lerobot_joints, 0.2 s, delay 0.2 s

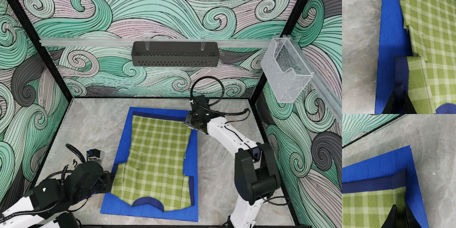R joints 20 103 78 -29 5 38, 448 -162 153, 60 12 -79, -24 -92 -32, 11. L joints -50 41 39 -49 -15 -47, 173 168 171, 59 -29 -75, -5 -94 33, 12. Camera -117 -55 885, 64 0 -77, 0 -100 1
{"right_j1.pos": 19.5, "right_j2.pos": 102.5, "right_j3.pos": 78.5, "right_j4.pos": -29.1, "right_j5.pos": 4.8, "right_j6.pos": 37.7, "right_grip.pos": 12, "left_j1.pos": -49.6, "left_j2.pos": 41.0, "left_j3.pos": 38.8, "left_j4.pos": -49.0, "left_j5.pos": -15.2, "left_j6.pos": -47.4, "left_grip.pos": 12}

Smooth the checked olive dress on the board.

{"right_j1.pos": 17.0, "right_j2.pos": 96.1, "right_j3.pos": 74.5, "right_j4.pos": -15.3, "right_j5.pos": -12.0, "right_j6.pos": 44.7, "right_grip.pos": 0, "left_j1.pos": -46.2, "left_j2.pos": 36.8, "left_j3.pos": 41.5, "left_j4.pos": -41.1, "left_j5.pos": -1.2, "left_j6.pos": -55.3, "left_grip.pos": 0}
